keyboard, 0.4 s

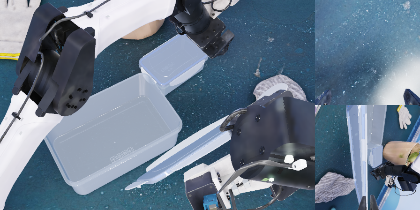R 102 446 220, -34 76 55, -44 -64 63, 1. L 110 682 570, 36 89 28, 63 -1 -77, 89. Camera 731, 0 86 50, 100 0 0

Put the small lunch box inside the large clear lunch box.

R> x1 L> a2 f12 s1
